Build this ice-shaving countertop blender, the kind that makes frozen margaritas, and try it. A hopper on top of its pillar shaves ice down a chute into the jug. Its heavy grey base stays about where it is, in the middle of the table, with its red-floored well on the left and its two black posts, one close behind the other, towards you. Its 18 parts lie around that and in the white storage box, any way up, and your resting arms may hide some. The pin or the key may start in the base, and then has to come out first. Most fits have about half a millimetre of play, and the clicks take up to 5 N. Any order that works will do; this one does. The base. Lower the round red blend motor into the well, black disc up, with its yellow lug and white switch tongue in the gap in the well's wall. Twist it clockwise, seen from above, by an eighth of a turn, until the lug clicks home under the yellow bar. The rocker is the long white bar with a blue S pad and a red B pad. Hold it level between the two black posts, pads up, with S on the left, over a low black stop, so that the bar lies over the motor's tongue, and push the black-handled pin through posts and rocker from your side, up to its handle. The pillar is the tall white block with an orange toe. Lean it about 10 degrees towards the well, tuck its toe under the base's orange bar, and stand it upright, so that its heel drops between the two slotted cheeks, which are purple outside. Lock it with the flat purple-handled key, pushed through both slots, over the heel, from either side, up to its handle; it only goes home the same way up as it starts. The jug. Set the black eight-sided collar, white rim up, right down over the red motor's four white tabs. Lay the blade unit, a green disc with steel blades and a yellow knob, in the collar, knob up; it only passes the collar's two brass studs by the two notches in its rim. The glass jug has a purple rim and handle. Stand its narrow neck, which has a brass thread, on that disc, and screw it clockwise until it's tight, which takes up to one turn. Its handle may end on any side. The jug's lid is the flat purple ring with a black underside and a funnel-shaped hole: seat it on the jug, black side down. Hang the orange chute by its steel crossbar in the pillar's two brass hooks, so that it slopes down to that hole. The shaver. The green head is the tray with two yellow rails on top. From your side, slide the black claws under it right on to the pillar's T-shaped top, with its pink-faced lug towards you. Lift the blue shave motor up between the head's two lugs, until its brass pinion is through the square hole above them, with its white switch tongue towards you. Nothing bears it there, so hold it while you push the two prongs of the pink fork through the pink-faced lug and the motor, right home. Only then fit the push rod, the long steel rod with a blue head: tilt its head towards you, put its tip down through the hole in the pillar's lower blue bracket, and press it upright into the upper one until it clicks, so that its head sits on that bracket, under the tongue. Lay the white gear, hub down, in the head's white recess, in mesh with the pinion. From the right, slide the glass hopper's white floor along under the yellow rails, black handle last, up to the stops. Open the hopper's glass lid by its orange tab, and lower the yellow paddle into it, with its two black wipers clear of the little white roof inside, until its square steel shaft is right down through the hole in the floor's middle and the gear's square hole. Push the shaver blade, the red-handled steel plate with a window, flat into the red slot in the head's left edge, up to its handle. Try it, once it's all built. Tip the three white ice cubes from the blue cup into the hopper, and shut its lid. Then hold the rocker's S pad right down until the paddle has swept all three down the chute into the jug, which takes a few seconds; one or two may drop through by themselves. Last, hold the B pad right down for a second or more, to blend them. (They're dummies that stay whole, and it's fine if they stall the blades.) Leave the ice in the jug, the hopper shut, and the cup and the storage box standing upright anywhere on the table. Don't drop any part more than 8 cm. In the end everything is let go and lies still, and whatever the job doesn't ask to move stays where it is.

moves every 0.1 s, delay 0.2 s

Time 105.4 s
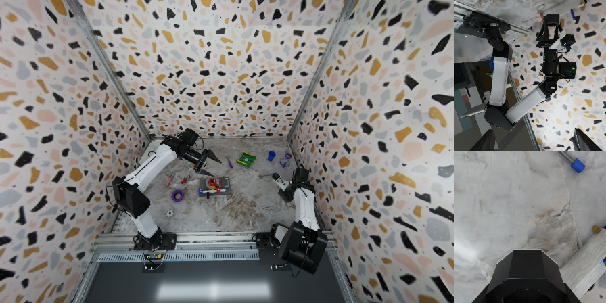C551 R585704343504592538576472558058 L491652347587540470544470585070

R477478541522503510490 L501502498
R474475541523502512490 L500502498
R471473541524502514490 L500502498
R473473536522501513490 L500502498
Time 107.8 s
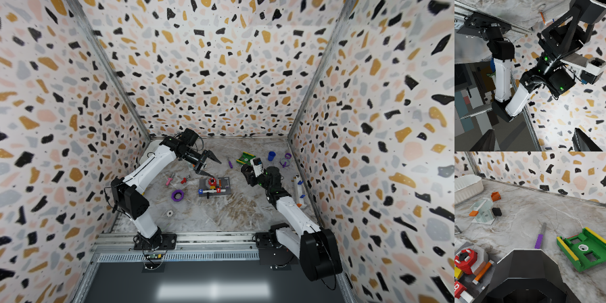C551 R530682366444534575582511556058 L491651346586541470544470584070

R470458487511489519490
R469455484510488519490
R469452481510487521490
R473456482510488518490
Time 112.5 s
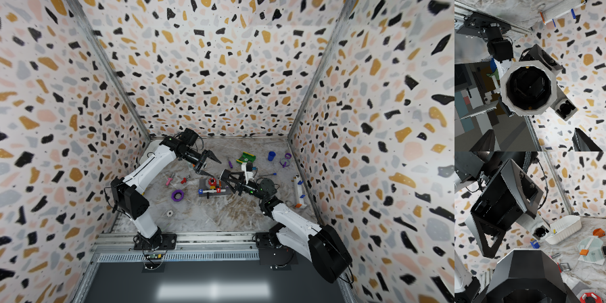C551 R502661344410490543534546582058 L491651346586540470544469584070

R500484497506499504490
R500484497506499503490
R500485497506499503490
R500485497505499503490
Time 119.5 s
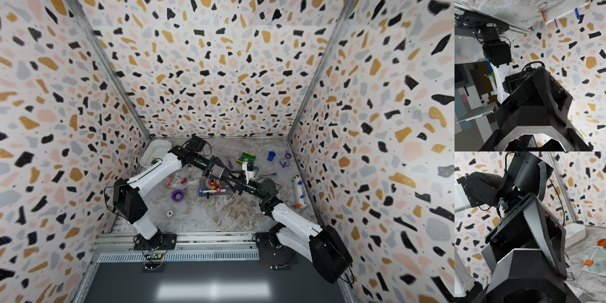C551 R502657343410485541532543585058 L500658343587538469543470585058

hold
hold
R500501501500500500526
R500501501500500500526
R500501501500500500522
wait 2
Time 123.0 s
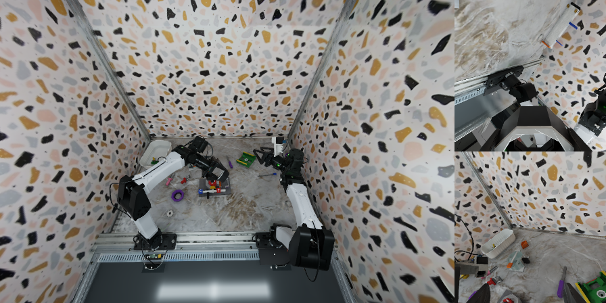C551 R543649376433510573570541559065 L498670350580556479559434547058

R534521530488513489500 L496509508519510504490
R534522528488513489500 L497509509519510504490
R534523526488512488500 L496510508519510504490
R536526524487512488500 L496510508519511505490
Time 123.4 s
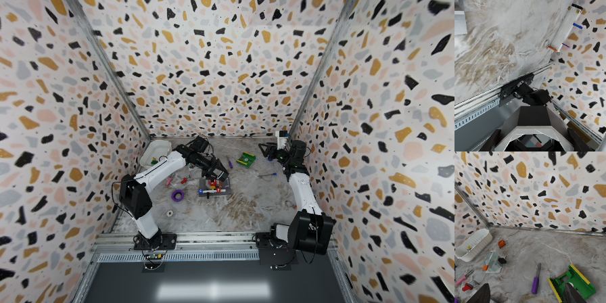C551 R553651387444522580580539545065 L497673352577562482564429531058

R535526521487511488500 L496509508518511505490
R536528518486510488500 L496509508518512505490
R537529516485510487500 L496509508518513505490
R535528514486509488500 L496508507517512505490
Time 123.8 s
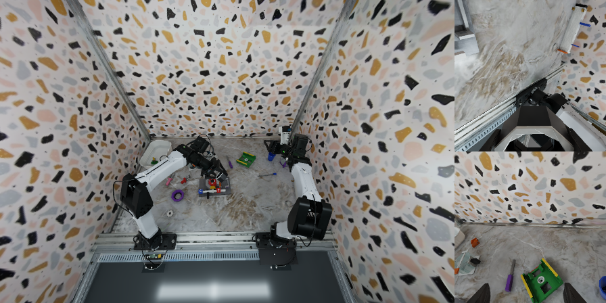C551 R564656396456535583588534532065 L496676354573567485568428513058

R536531511485508488500 L495509507518513505490
R537534509483507488500 L495509507518513506490
R535531507484506488500 L495508507517513505490
R535533503483505488500 L495509507517513506490
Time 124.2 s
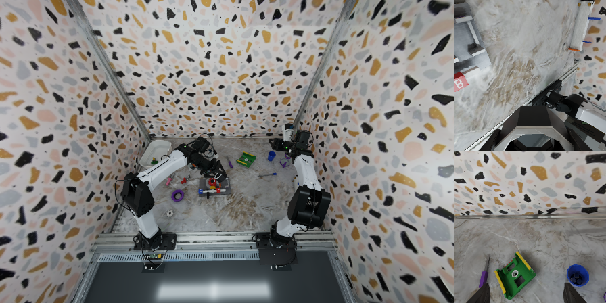C551 R574662402468549581594527521065 L494679356569572487572430495058

R536535500482505488500 L495508507517514506490
R533532498483504489500 L495507507516514506490
R535535496481504489500 L495508507516515506490
R535537493480503489500 L495508507516516507490
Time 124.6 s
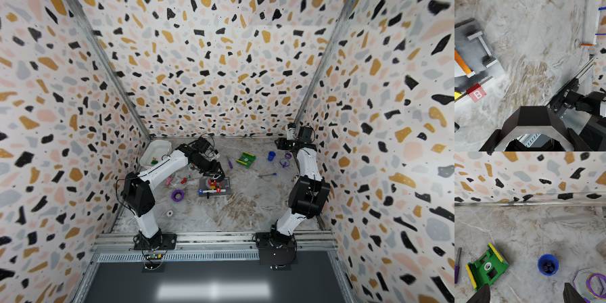C551 R586669406479562576598518512065 L492681357564576490573435478058

R531533492481502490500 L495507506515514506490
R532536488480501490500 L494507506515515506490
R532537484479500490500 L494507506515516507490
R529534484480500491500 L494507505514515507490
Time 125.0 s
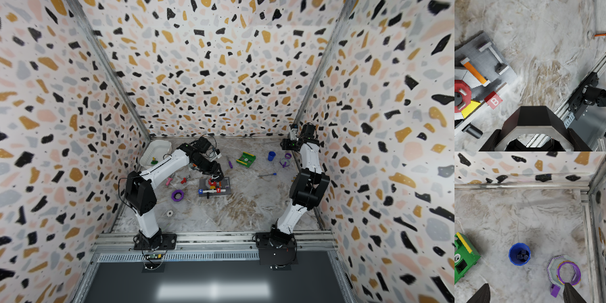C551 R596676408489574567599509506065 L491684359559580492572443461058

R528537480483500493500 L494508506514516508490
R526540477486499495500 L492508506515518508490
R519534479489499497500 L494506505513515507490
R512540487491499499500 L493507506514517508490
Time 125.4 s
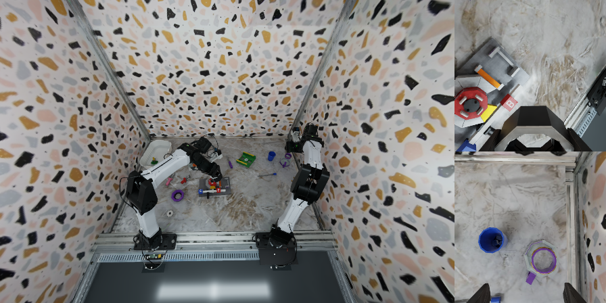C551 R606684406497582557600501505065 L489686360554584494568452445058

R506545497493498500500 L492508507515519508490
R501546504494498501500 L491509507516522510490
R499544507495499501500 L490510507516523510490
R498531504496499501500 L489509508516524511490
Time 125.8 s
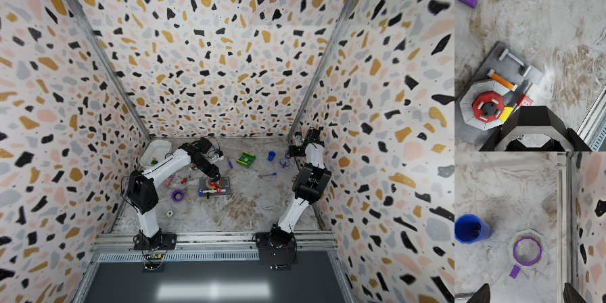C551 R611692404499585553600499504065 L487688362548588497561464430058

R497520500496499501500 L489508507515525511490
R496513497496499501500 L488508508515526512490
R495512496496499501500 L488508507514526512490
R495512496496499501500 L487508506513526512490
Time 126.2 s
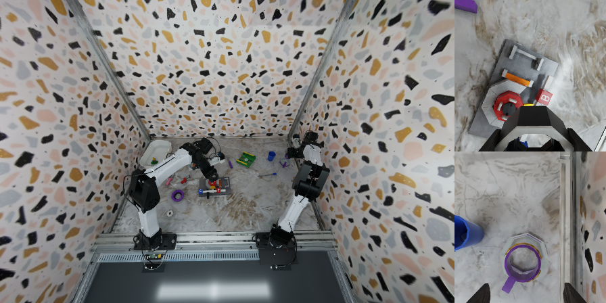C551 R612698406498586552600499504065 L484691364540592500547479414058

R495512496496499501500 L487507506512526512490
R495512495496499501500 L490512505510523511490
R495513495496499501500 L492516505508518509490
R495512495496499501500 L494519503506514507490
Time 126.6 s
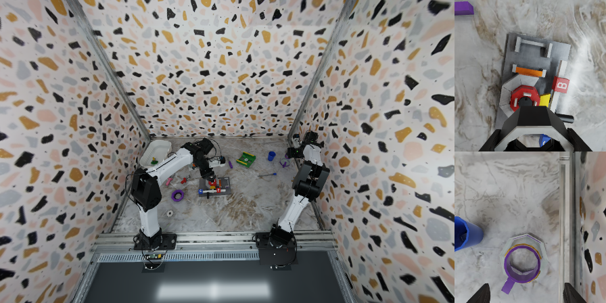C551 R612698406499585552600499504065 L480694366531595502527493404058

R496512495496499501500 L496517501504510505490
R496512494496499501500 L497516501503507504490
R496512494496499501500 L499513502502504503490
R496513494496499501500 L500513502502503502490
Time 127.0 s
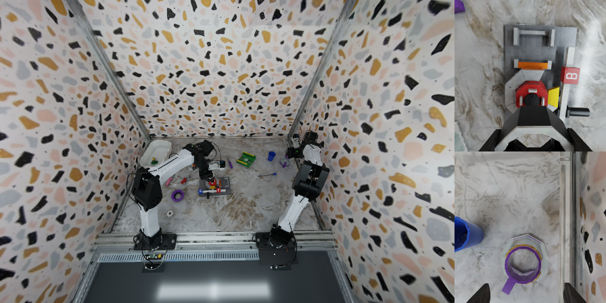C551 R612698406499585552600499504065 L479698366527596503516499401058

R496513494496499501500 L500513501501502502490
R496512494496499501500 L500514500501502502490
R496512494496499501500 L500514501501502502490
R496512495496499501500 L500511501501502502490
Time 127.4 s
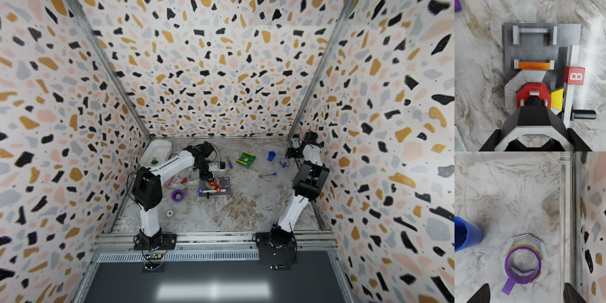C551 R612699406499585552600499504065 L478701367526596504514500401058

R496512495496499501500 L500508501501502502490
R496512495496499501500 L500506500501502502490
R496512494496499501500 L500506499500502503490
R496511495496499501500 L499505499500502503490
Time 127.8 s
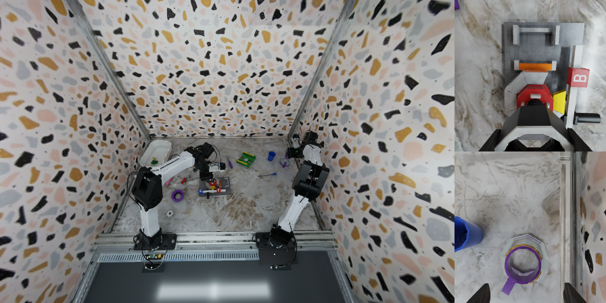C551 R612699406499585552600499504065 L479702367527596504514501401058

R496511495496499501500 L499505499500502503490
R496509495496499501500 L499504499
R496508495497500501500 L499504499
R497507495497500501500 L499504499
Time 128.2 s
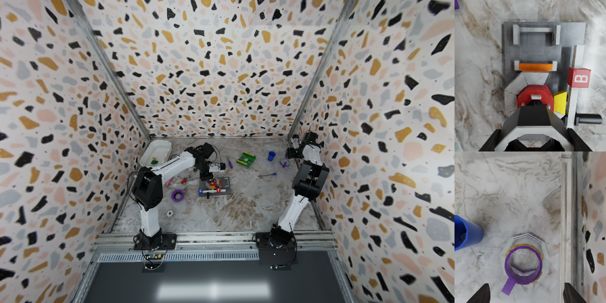C551 R612699406498586551600499505065 L479703367526596504514501401058

R497507495497500501500 L499504499
R497507495497500501500 L499503499
R497507495497500501500 L499502499
R497507495497500501500
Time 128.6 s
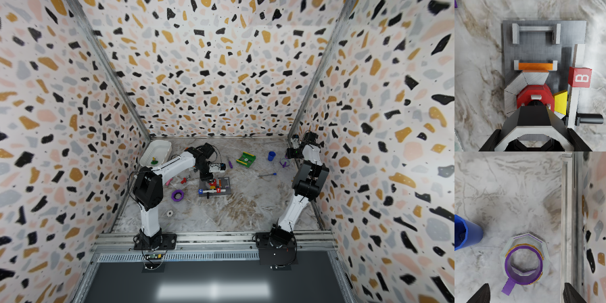C551 R612700406498586551600499505065 L479703367525597504513501401058

R497506495497500501500
R497505496
R498503497
R498503497
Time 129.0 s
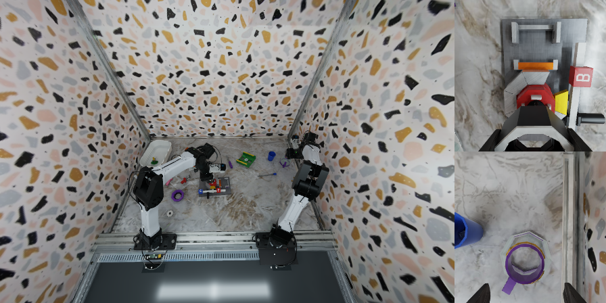C551 R611701406498586550600499505065 L479704367525597504512501401058

R499503498
R499503498
R499503498
R499502498
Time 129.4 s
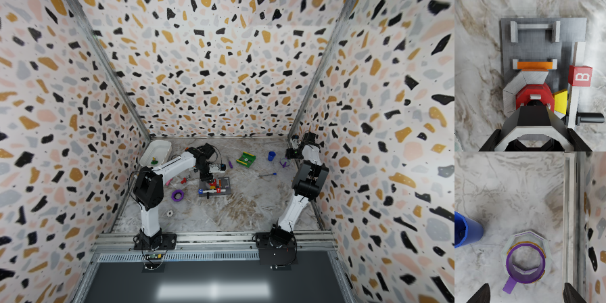C551 R611701405498587550600499505065 L478704367524597504512501401058

R499502498
R499502498
R499502498
R499502498
R499502498
R499502499
R499502499 L505501501
R499502499 L508503501499501499490
R499502499 L510503501
R499502499 L509503502
L508503501
L507502502
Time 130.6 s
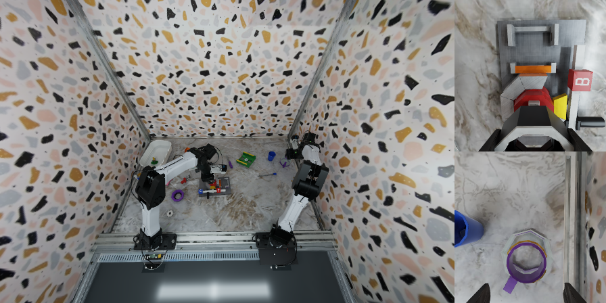C551 R611701405498587549600499505065 L480706367523597503511500401058

L506503502
L504504503
L504503503
L503503501
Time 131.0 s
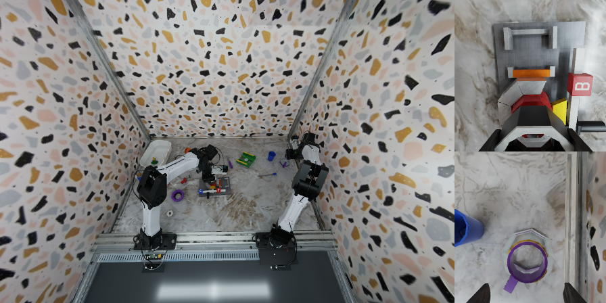C551 R611701405498587549600500505065 L481707367523597502510500400058

L502503500
L501503500
L501503499
L501503499
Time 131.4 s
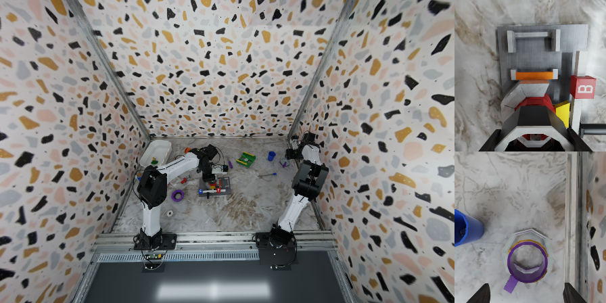C551 R611701405498587549600500505065 L482707367524597503510501400058

L501503499
L501503499
L501503499
L501503499
L501503499
L501503499
L500502498
L501501499
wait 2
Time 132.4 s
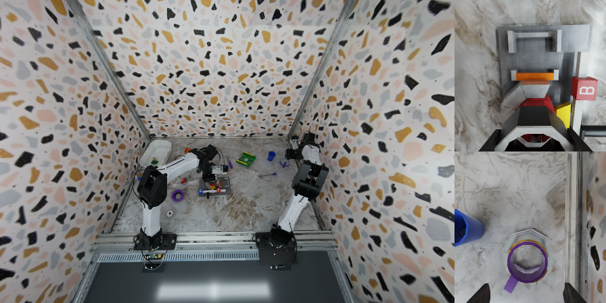C551 R611701405498587549600500505065 L482707367524597503510501401058

hold
L501501499
L501501498
L500502498
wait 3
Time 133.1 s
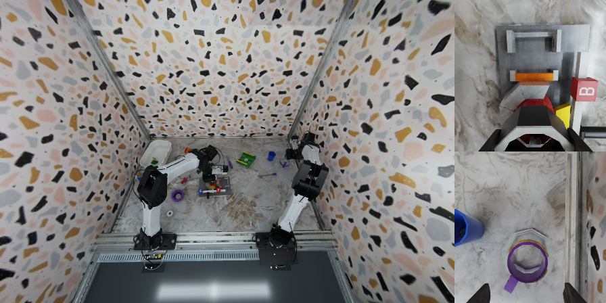C551 R611701405498587549600500505065 L482708367524597503511500401058

hold
L501501500
L501504500
L501505500
L500506500
L499505500500500501490
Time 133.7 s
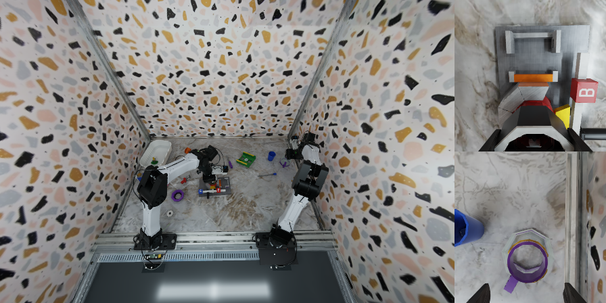C551 R611701405498587549600500505065 L482709367525597503511500401058

L498506499499500502490
L497507498499500503490
L496509497498500503490
L495510496498500504490
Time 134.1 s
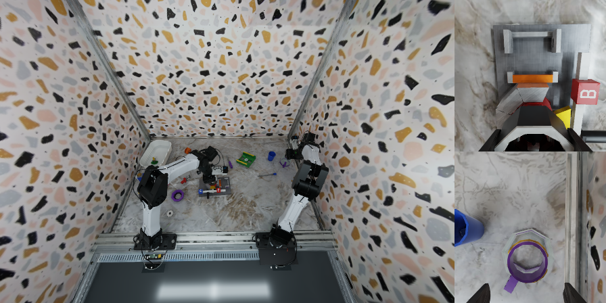C551 R611701405498587549600500505065 L482710367525597503511500401058

L494512495497500505490
L493514494497500505490
L492516494496500506490
L491518493496500506490
L500500500500500500490
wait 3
L500501500500500500526
L500501500500500500526
L500501500500500500523
hold
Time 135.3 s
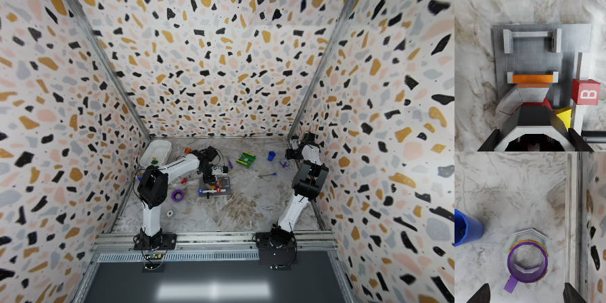C551 R611701405498587549600500505065 L482710367525597503511500401070

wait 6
L497492499
L495484499
L492474499
L491464500
L490453502
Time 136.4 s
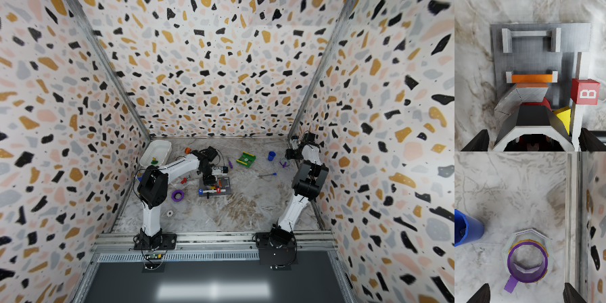C551 R611701405498587549600500505065 L481710366524597502511499401081

L486446503503499499500
L476454514504492499493
L468467522505486500493
L469480521504486500494
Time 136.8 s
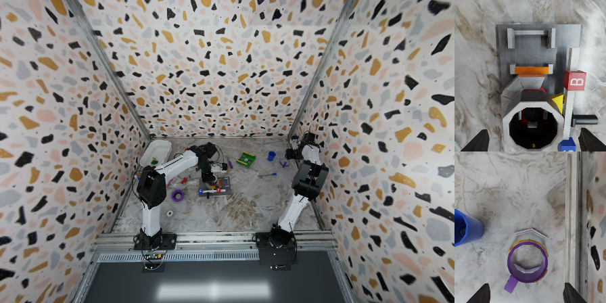C551 R611701405498587549600500505065 L480701367524597502512499401081

L468486526505483501489
L468488528506481501490
L471488526506483501494
L467489529507481502490
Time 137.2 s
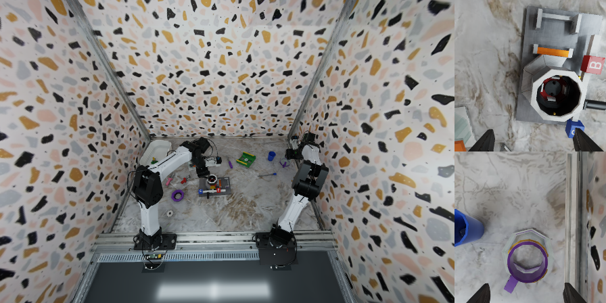C551 R611701405498587549600500505065 L472698373523597505526499403069

L465491530508480502490
L468491527508482502494
L464492528508481502490
L462491529508479502490
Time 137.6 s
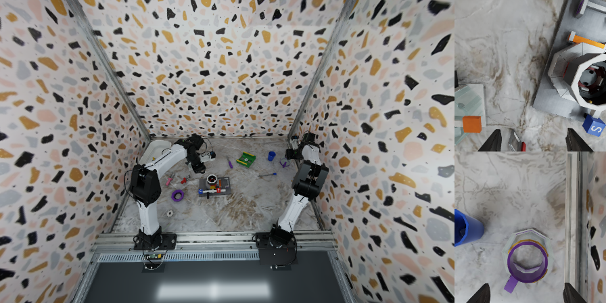C551 R611701405498587549600500505065 L463699380521597511543501410059

L466490526508482501494
L463491526508480501490
L461491526508479502490
L465490523508482502494
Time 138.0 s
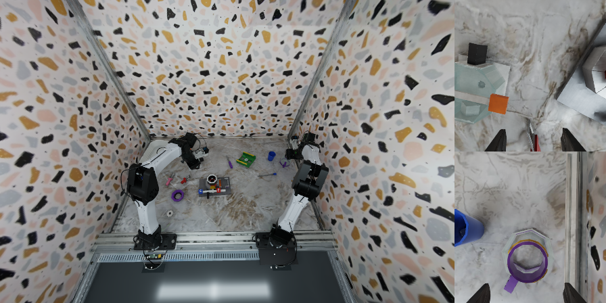C551 R611701405498587549600500505065 L453700387517597518559504419048

L461490524508480502489
L458491523508479502490
L462491520508481502495
L458491520508480502500
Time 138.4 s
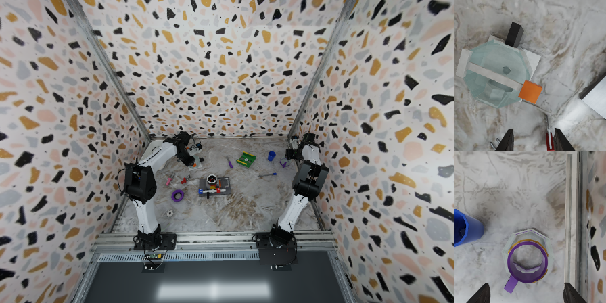C551 R611701405498587549600500505065 L444701393513596523572507431035

L456491520508479503500
L460489519508482503500
L457490518509480503500
L455491517509479503500
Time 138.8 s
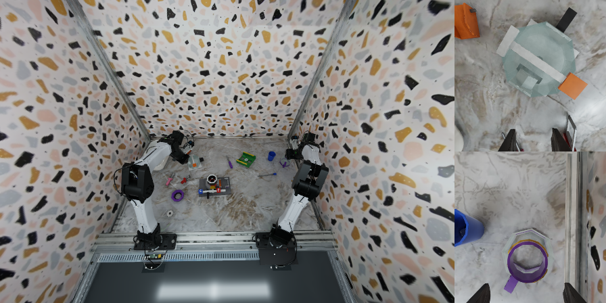C551 R611701405498587549600500505065 L432702397507596528584509446033

L459491515508481503500
L455488516509480503500
L452488516509479503500
L457489513508481503500
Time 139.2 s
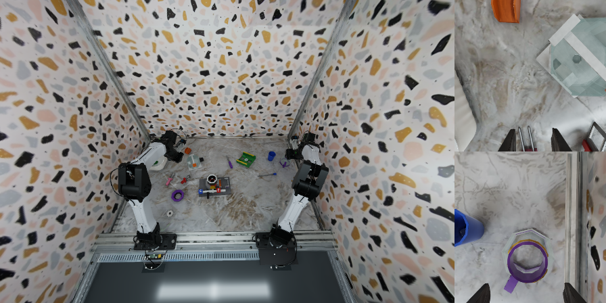C551 R611701405498587549600500505065 L422703400502595532592511463033

L454490511508480503500
L452491510508479503500
L456491508508481503500
L452490508509480504500
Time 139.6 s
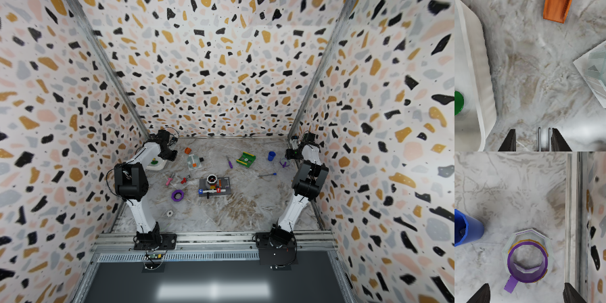C551 R611701405498587549600500505065 L410702403495593535597512480033

L451491507509479504500
L456489506508481504500
L452488505509480504500
L450488504509479504500
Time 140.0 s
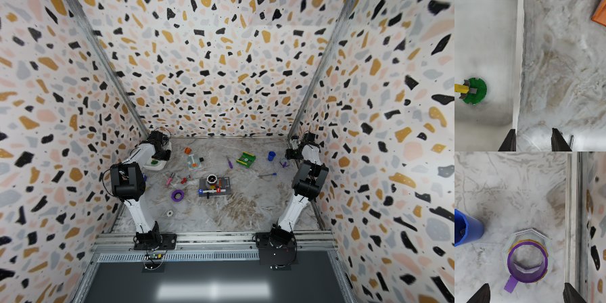C551 R611701405498587549600500505065 L398704404488592537599513499033

L454489502508481504500
L458493505508483505500
L465498506507486505500
L469502507506489504500
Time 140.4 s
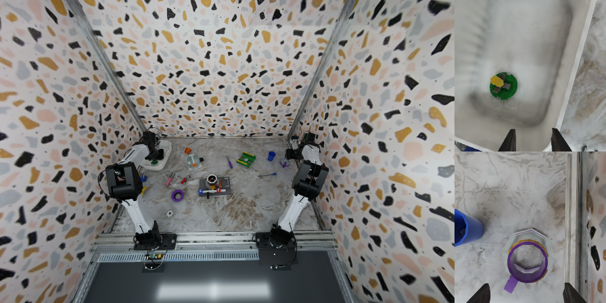C551 R611701405498587549600500505065 L386703404481590539598513517033

L471504507505490504500
L477503506503493504500
L482504506502495504500
L485503506502496504500
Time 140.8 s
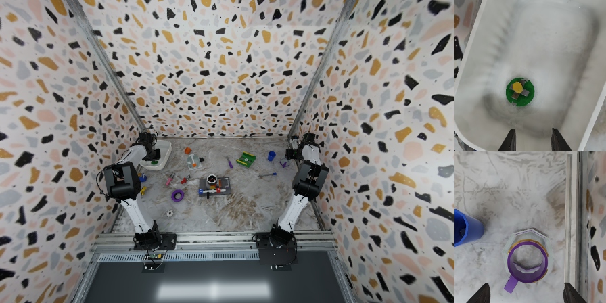C551 R611701405498587549600500505065 L380705405477589541596513526033

L485504507502496504500
L484503507502496504500
L484504507502496504500
L483502507503497504500
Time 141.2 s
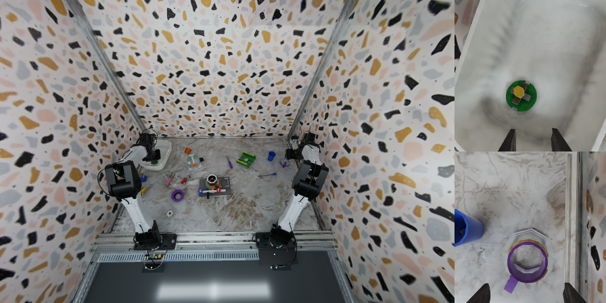C551 R611701405498587549600500505065 L379707406477589540595513527033

L484500507503497504500
L485497506503497504500
L487497504502497504500
L487497504502497504500
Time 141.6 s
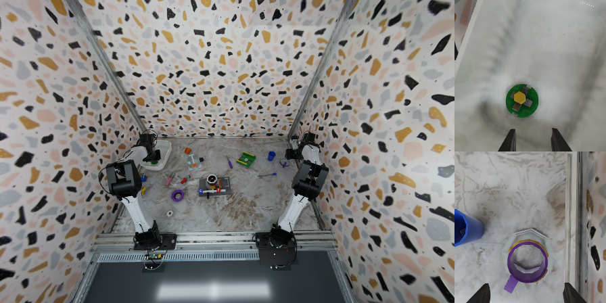C551 R611701405498587549600500505065 L378710407477589540595512528033

L487496503502497504500
L488496503502497504500
L488496503502497504500
L488496503502497504500
L488496503502497504500
L488496502501497504500
L488496502501497504500
L489497502501498504500
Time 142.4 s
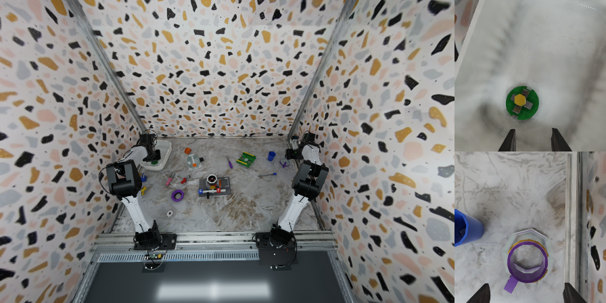C551 R611702405498587549600500505065 L378710408476588541595513528033

L489497502501498503500
L490497502501498503500
L490497502501498503500
L491497502501498503500
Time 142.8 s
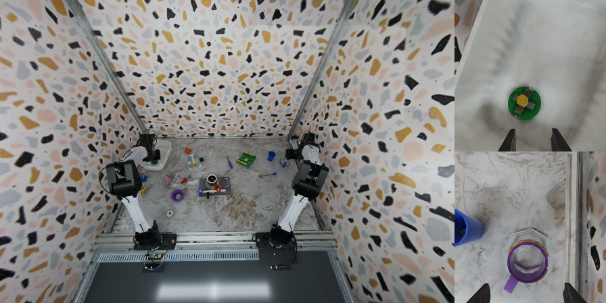C551 R611702405498587549600500505065 L377710408475588541595513529033

L491496503501498503500
L491496503501498503500
L491496503501498503500
L491496503502498503500
L491495503502498503500
L492495503502499502500
L493496502
